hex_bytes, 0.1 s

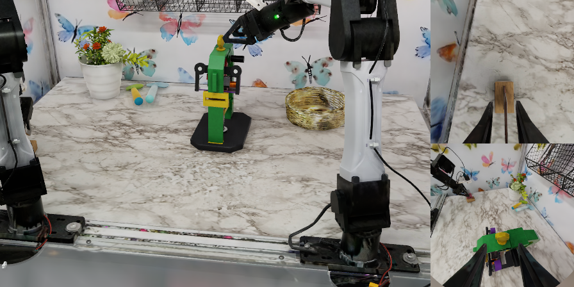R 39 344 1146, -80 48 36, 41 1 91, 50. L -461 547 1065, -2 86 51, 100 1 2, 32. Camera 617, 0 48 88, 100 0 0

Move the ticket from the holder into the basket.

80080080080080080076F800800800800800800A8B
